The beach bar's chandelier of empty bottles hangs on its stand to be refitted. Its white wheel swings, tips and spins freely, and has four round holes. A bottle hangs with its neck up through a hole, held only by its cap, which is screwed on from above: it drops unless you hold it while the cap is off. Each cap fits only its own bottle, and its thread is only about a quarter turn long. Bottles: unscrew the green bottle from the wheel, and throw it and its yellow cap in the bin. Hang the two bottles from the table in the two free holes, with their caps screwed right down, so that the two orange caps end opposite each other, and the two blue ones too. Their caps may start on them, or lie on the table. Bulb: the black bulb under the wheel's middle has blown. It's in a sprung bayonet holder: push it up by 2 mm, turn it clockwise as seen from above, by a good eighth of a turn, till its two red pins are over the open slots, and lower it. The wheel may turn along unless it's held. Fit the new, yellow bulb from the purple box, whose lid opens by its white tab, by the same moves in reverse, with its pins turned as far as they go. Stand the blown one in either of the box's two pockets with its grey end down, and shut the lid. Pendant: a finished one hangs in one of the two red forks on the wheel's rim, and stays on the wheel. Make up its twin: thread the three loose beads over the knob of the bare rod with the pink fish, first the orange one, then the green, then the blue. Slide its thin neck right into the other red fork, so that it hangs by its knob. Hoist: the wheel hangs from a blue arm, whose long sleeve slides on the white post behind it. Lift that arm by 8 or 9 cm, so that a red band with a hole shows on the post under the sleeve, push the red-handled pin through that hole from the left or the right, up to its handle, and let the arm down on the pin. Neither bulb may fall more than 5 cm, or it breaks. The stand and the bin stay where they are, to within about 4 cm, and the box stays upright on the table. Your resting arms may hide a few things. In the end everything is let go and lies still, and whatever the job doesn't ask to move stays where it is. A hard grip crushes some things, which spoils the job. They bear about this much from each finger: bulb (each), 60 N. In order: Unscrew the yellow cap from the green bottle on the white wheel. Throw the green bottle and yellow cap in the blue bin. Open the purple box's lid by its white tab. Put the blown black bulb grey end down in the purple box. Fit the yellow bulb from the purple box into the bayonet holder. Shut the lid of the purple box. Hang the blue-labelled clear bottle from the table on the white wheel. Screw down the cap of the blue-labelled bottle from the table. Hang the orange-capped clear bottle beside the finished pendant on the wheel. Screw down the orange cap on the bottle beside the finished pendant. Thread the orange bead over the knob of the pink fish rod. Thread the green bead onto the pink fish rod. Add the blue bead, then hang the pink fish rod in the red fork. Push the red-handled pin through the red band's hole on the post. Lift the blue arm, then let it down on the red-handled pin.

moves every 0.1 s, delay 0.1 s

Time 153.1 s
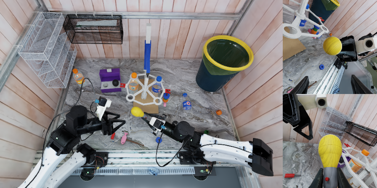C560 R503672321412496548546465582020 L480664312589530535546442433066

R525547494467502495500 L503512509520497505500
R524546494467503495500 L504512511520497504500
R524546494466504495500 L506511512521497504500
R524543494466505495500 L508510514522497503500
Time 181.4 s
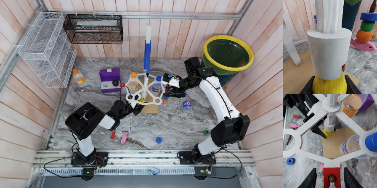C560 R534680358433574506509500600041 L505709361579514560561499421044

L503490502503500498500
L503490502503500498500
L502490502503496498500
L502491503503491498500
L501491504503486498500
L498492505503481498500
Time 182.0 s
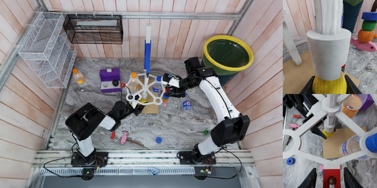C560 R534680358433574506509500600041 L507709360576514563564500423044

L495492506503478498500
L492492508504476498500
L490492509504475498500
L489492510504474498500
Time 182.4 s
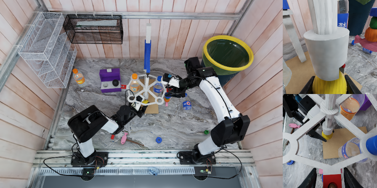C560 R534680358433574506509500600041 L508709360565514575575503434044

L489493511504473498500
L490494511503473498500
L490498511503473498500
L490503510502473499500
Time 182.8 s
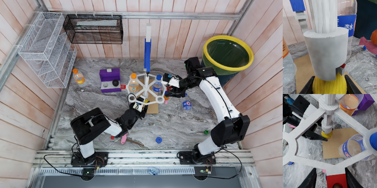C560 R533680358433574506509499600041 L508706360547511587588504452044

L489506509501473500500
L488508508500473501500
L487509506500473502500
L487512505499473502500
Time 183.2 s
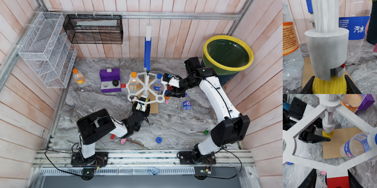C560 R533680358433574506509499600041 L508705362527507596596503473044

L487515504499473503500
L486517503498473505500
L486518502498474506500
L485519501497475507500
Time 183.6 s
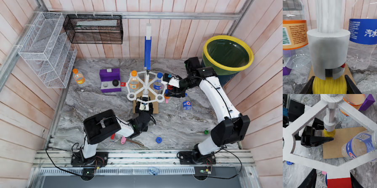C560 R534680358433574506509500600041 L507703364502504600600500498044

L486521500497481508500
R499500497 L485521500496486508500
R499500495497499500520 L485521500496489509500
R499500495497499500520 L485520501496491509500
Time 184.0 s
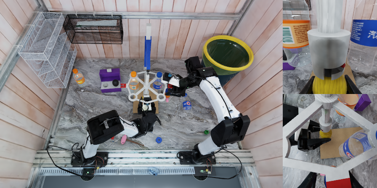C560 R534680360433574508509497600046 L508703363494505600600499506044

R499500496498499501511 L485520501497492509500
R498498501 L488520501497493509500
R498497501 L488519501497494508500
R498496500 L489517501497494508500
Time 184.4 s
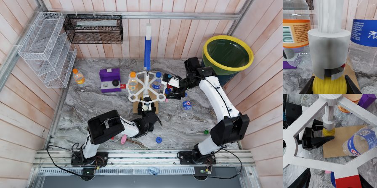C560 R534682359434575505509501600061 L507704364491505599600499509044

R504488498 L489517500497495508500
R508483498 L489517500497496507500
R511479498 L490516500497496507500
R508481496 L490514500498497506500
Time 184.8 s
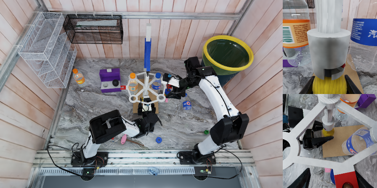C560 R535681359434575506509500600061 L507706364489505599599501511044

R508484495 L490512500498497506500
R507483496 L489513500498497506500
R509481496 L488513500498497506500
R509479496 L488514501498496505500
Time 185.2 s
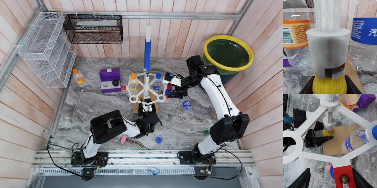C560 R536679359434575504508501600061 L507707363490506599600502510044

R510478497503501502500 L486514501498496505500
R510478499503501502500 L484515501498495505500
R509479499504501502500 L482515501498494506500
R507480500504501503500 L481515501498493506500
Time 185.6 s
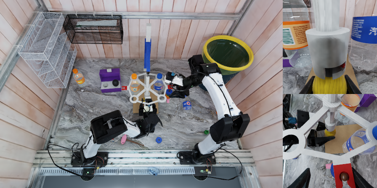C560 R538678358435576503507503600061 L509707363493506600600501507044

R504483500505500503500 L481515501498493506500
R502488497503500502500 L485511501498496504500
R501489496 L487509501499497503500
R501489496 L489507501499497503500
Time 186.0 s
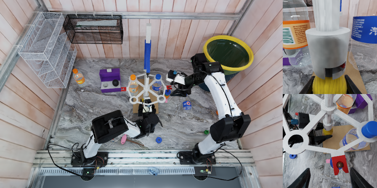C560 R540675358434575504508502600061 L505709363487506599599505513044

R501491500503500501500 L501503500
R501495503503500501500 L511504497498507501500
R502500505 L512504497498508501500
R502502505 L511504497498507501500
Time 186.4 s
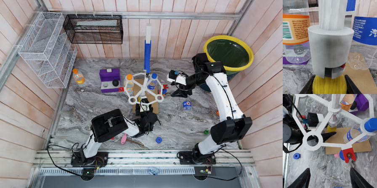C560 R539672356432574504507501600061 L501710365480505598598505520044

R501502504 L509504498498506501500
R500502504 L506504498499504502500
R500502503 L502503500499502502500
R500502503 L500503500
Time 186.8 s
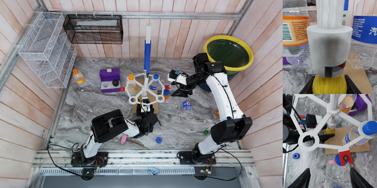C560 R540672357432574505507500600061 L504710364485506599599504514044

R500502502 L499503500
R500502501 L499503500
R500502501 L499503500
R500502501 L499503500
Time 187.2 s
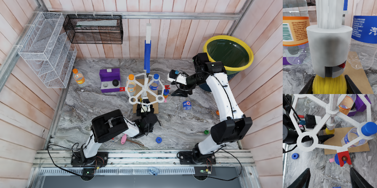C560 R540672357432573505507500600061 L504710364486506599599505514044

R500502501 L499502500
R500502501 L499502500
R500502501 L500503499
L500502499
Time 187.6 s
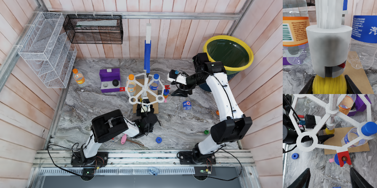C560 R540673357432573505507500600061 L504710364486506599599505514044

L499502500
L499502500
L499502500
R503503501499503498526 L500502499499500501519
R506505502499505498526 L499502500499500501519
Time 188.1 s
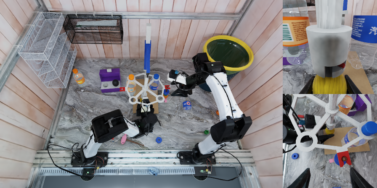C560 R540673358432574505507500600067 L504710364486506599599506514047

R511509503497508496515 L502500487500500499513
R516513503495510494500 L507492476502500495500
R519516503494513493500 L509485463503500493494
R521517503494514492500 L507478458504499492494
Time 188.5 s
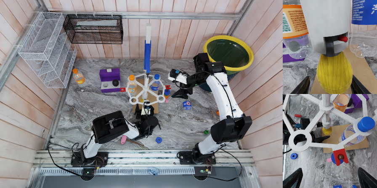C560 R542675359434575507513502599087 L504715359488510599598514511061

R519516501494514493500 L502462462505499489488
R518512500495513493500 L498451468506499488492
R515510499496512493500 L496448472506500488500
R514508498497511494500 L496447473506501488500
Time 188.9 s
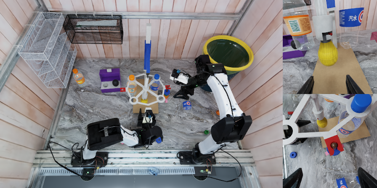C560 R547679361439579509525508597087 L507710346494509599599512505049

R514509497496511494500 L497448473505502489500
R514509497496511494500 L497447473505502489500
R512506497497509495500 L496457482504500491500
R511506497497508495500 L492458484504500491500
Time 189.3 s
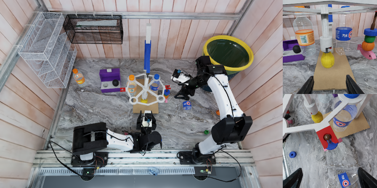C560 R549682361443582511533510594087 L508697337501506600600505499049

R511507497497509494500 L489456484503501491500
R512508496497510494500 L487448481503502489500
R511507496498508495500 L490454485503501489500
R511506496498509495500 L485455491502500490500
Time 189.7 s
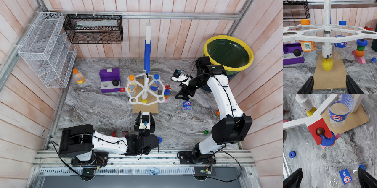C560 R551684361447584512540513591087 L507687332506505600600499494049

R511506496498509495500 L481457494501500491500
R512508496497510494500 L478449493501501489500
R510506496497508495500 L483457494501500489500
R510505496498509495500 L482461502499499489500
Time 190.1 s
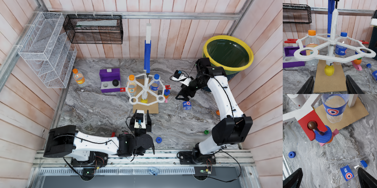C560 R553686361450586512546514588087 L502676330508504600599493493049

R511507496497510494500 L480462510498498488500
R512508495497511494500 L476452515497497484500
R510506496498508495500 L480456513498498484500
R510505496498508495500 L481461518498497484500
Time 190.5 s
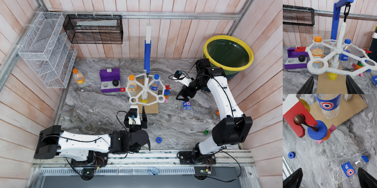C560 R555688360454588513553515584087 L496668332506506600599488494049

R510506496498509495500 L481468523497496486500
R511508495497510494500 L477465530496494484500
R509506495498509495500 L482465521498496484500
R509505496498509495500 L481467522497496483500
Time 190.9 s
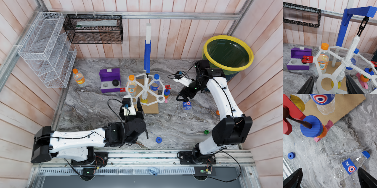C560 R557690360457590512558517579087 L491663340500510600598481501049

R510505496498509494500 L480470526497495482500
R510507495497510494500 L475468534496492481500
R509506495498508495500 L483472524498494483500
R509507495498508495500 L485477524497495484500
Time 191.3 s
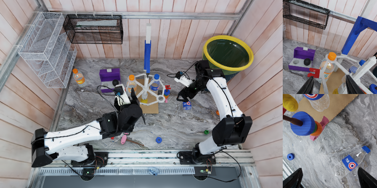C560 R558692360461591513565517574087 L483657350493515599595471511049

R509507495498509494500 L484481528496494484500
R509507495498510494500 L479479534496492482500
R510508495497511493500 L477478536496491480500
R511508495497512493500 L479480535496491480500
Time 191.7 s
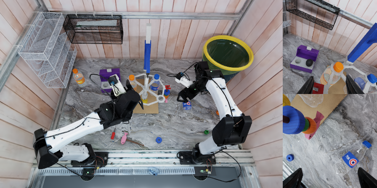C560 R560695359465593512571518569087 L477656360486524596591464522049

R510508495497511493500 L481482532497492481500
R510509495497511493500 L481485532497492481500
R510509495497511493500 L480487533497491480500
R509509495498510494500 L482485531499491481500
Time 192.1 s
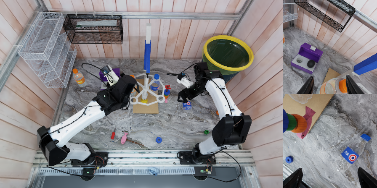C560 R562697359470595512578517560087 L470657371478534591583456536049

R509510495497511493500 L482487531499491480500
R509510495497511493500 L482489531499491480500
R509509495497510493500 L483487529500491481500
R510511495497511493500 L482490530500491481500
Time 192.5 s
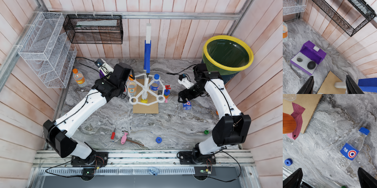C560 R564699358475596511584516552087 L462660382473545585571450549049

R510512495496511493500 L482492531500491480500
R509512495497510493500 L483491529501491482500
R510513495497510493500 L484493530502491481500
R510515495496511493500 L485495531501491481500
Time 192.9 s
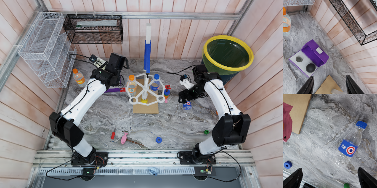C560 R566702358480597510589514544087 L455664392471556578558446561049

R510513495496510493500 L487492529502491482500
R511514496496511493500 L486495531502490482500
R511516496495511493500 L487499530502491481500
R511516495495510493500 L488498529503491483500
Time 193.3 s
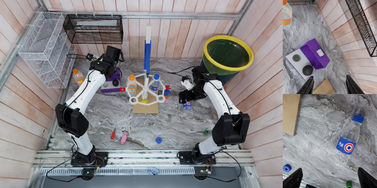C560 R568704357484598509593512535087 L450670401471565570543443570049

R512516495495511493500 L488502530502491483500
R513516495495511493500 L490503531502491482500
R513516495495511493500 L492501530503492483500
R513517494495511493500 L493505529502491483500
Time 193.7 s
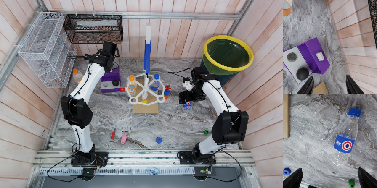C560 R569707356488599506596510526087 L445679409474573563528443578049

R514517494495511492500 L496508529502491482500
R514516494495511492500 L498508529502492483500
R515515495495511493500 L500512528501493483500
R514514494495510493500 L502511527502493484500
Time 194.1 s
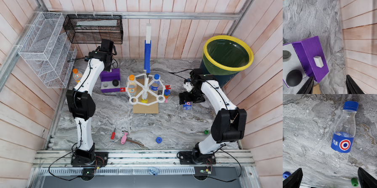C560 R571711356492600503598508517087 L442689416480581555512446583049

R514513494496509494500 L503508525503494485500
R512511494496507494500 L504504522503495487500
R511509494497505495500 L503493517505496490500
R510508494497504495500 L502489517506496492500
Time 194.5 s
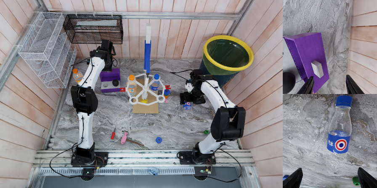C560 R573713356494600501599506510087 L443699422487586549501451587049

R509508494497504495500 L501488515506496493500
R509508493497504495500 L500489517506497493500
R509509493496504495500 L499491515506497494500
R509508493496504495500 L498490515506497495500
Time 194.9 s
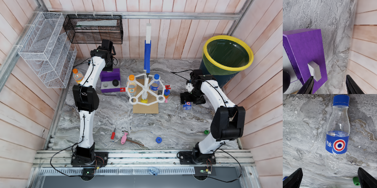C560 R573714356495600501600505508087 L444702423491588547496452588049

R509508493497503495500 L499489515506497495500
R509507494497503495500 L500487516507497495500
R509506494497503495500 L500489515506498495500
R509506494497503495500 L499487513506498496500
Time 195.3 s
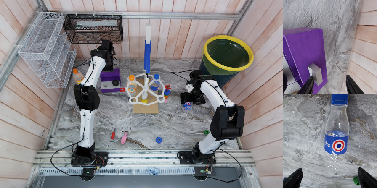C560 R574715356495600500600505506087 L444704425493589546493454588049

R508505494497502496500 L499484513507498497500
R508505494498502496500 L498482512507498498500
R508505494498502496500 L498481511508499498500
R507504494498502496500 L498481511508499498500
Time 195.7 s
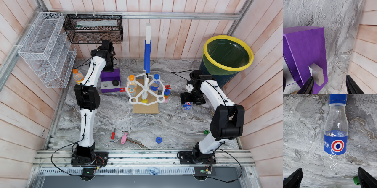C560 R574715356496600499600504505087 L444705425494589545492455589049

R506503494498501496500 L498481511508499498500
R504502496499501497500 L498481511508499499500
R503501497 L498482510508499499500
R501500498 L499482509507499499500
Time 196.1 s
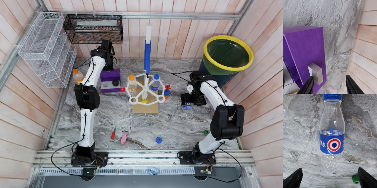C560 R576716354499600498600501504087 L444705426494589545491454588049

L499483508506499500500
L499484506505500500500
L499488503504500500500
L499497499
